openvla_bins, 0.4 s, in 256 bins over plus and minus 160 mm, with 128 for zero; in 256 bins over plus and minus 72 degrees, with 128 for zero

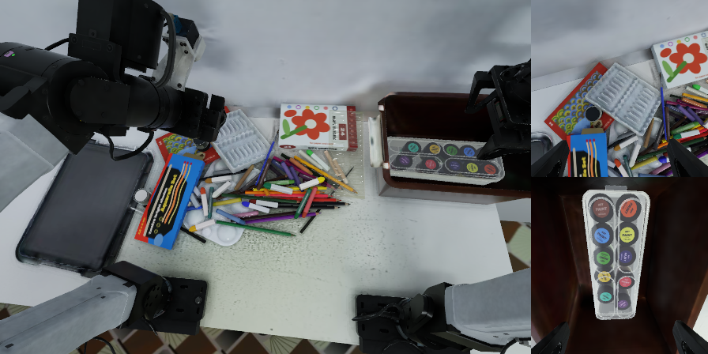R 360 -78 430, 3 40 91, -11 91 -40, 92. L -116 -112 439, 23 -17 96, 94 29 -17, 88. Camera 557, -5 -37 -93

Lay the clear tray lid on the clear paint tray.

128 128 128 128 128 128 249 128 128 128 128 128 128 236
